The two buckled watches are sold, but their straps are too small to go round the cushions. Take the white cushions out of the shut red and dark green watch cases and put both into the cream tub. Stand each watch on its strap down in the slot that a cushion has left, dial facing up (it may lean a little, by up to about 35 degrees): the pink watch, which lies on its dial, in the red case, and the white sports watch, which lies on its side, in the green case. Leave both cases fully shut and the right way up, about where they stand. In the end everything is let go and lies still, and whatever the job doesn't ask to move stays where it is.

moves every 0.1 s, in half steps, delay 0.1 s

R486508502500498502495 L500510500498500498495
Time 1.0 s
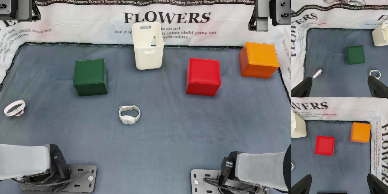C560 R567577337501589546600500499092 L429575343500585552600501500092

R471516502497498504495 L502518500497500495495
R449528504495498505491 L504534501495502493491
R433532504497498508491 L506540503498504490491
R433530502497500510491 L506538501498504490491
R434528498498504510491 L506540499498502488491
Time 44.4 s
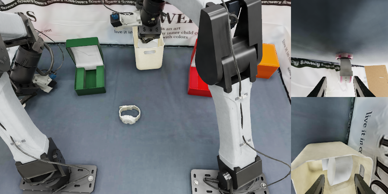C560 R497626383482595526490472595050 L393642325449572452570501428045

R505518497 L506508489
R504512499 L503504494
R504506501
hold
hold
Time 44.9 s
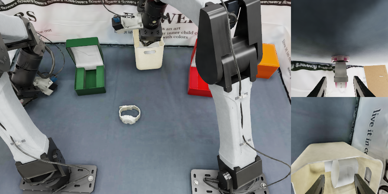C560 R498628382482595524490474596050 L393643324450571451570500428045

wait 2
R500490498 L502500500500500500495
R500480498502500500500 L502500500500500500495
R501450496506502499500 L500500500500500500491
R503420494510502500500 L500500500500498500491
R500410502516502500500 L500500500500500500491
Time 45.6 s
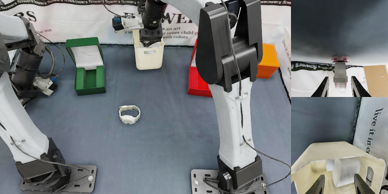C560 R499628381482596522489476597050 L393644323450571451570499428036

R499396504520508503511 L500484500500500500491
R504386499520514503510 L500470500500500500491
R511390496515526506505 L512454502507500497491
R513400494513536510500 L521442511515500494491
R516416490506544513500 L546444519530500488491
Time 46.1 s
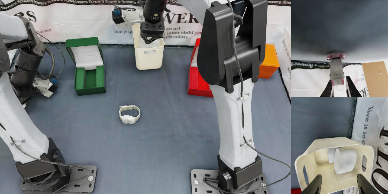C560 R500621380484596523496476597059 L394641321451570448570496428019

R518426487502550514500 L571456525542502480492
R518428487502552514500 L590468522546502475494
R522426489502552516500 L599480511543500468500
R519426493506542513500 L580490508533498473500
R519428493504542515500 L582492509535496473500
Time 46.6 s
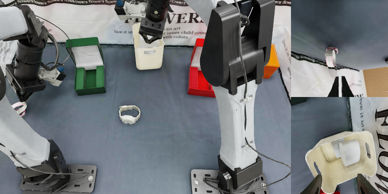C560 R503618377486597520522484596059 L407633324457584467566504425006

R518430487504542515500 L588490509537496471500
R514432490504536513500 L576488508532496475500
R514432488504538515500 L579484510535496473500
R515434484502542516500 L588488507537496471500
R514436488504536515500 L578488506532496475500
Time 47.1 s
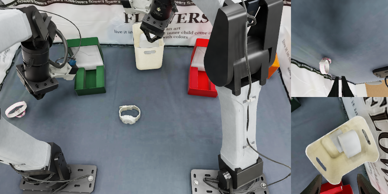C560 R506616375486598517544490589059 L420632325468593485566511425006

R514436486504538515500 L582484507533496473500
R517440480500540516500 L588484507535496469500
R515444480500536514500 L576486506529496472500
R517448478498538514500 L580484504531496470500
R518450476498540514500 L588484505533498469500
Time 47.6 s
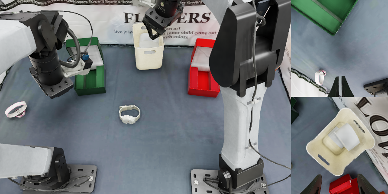C560 R509613373484597516562497578059 L434630327480598506566518427006

R516452478498534512500 L575484501526498474500
R516450478498538512500 L576482504529496472500
R518450476496542514500 L584484507531496468500
R515450480498536512500 L573484501525496471500
R517450478498538512500 L572482505525496471500
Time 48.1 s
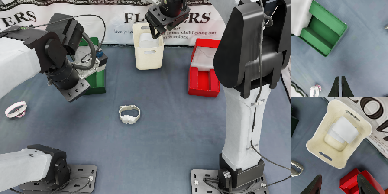C560 R511612370483598513578505563059 L449628329495596527566524429006

R518450476498540514500 L581482512529496470500
R516452478500534512500 L568484508524496473500
R516452476498536512500 L565482510524496473500
R516452474496540514500 L572482519529496472500
R514456478498534512500 L560484515522498475500
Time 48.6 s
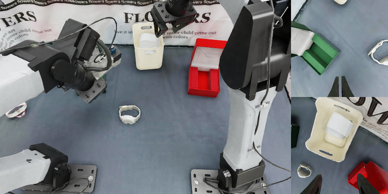C560 R514610368480597512589513545059 L464626333510588546569527432006

R518454476498538512500 L556484515522496477500
R518454474496540512500 L564480520528496474500
R516454476497534510500 L554482514523496479500
R516454476497536510500 L550482514523496479500
R518456476496540512500 L561480524530496476500
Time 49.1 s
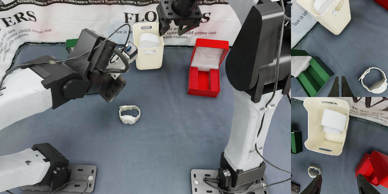C560 R517608366478597510595520524059 L478623338524576561571529436006

R516456478498536510500 L550484518523496481500
R518454476497538510500 L548494516519496483500
R516454474495540509500 L557488523525498480500
R514458478497534508500 L548490517521498483500
R516458478497536508500 L548496516521498485500
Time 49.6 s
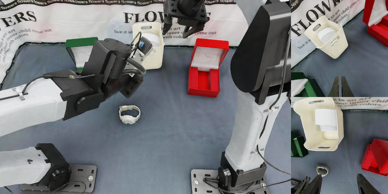C560 R520607363475597508597525501059 L492619343535557574575530441006

R518458474495540507500 L559490521527498482500
R518458476497534508500 L548492516521500485500
R518458476497536508500 L546498515520498487500
R516458474495536507500 L552490518525500484500
R514460474495534505500 L550494516520500487500
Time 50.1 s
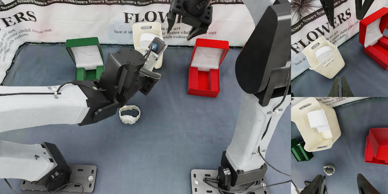C560 R522605361473596506594527479059 L504616348543535583579530447006

R514460478497532506500 L539504512515500494500
R511462479499528506500 L535496511515500494500
R511462479501524504500 L533494509515502494500
R511464481501520504500 L531490509515502494500
R509464481502518502500 L527488508513502494500
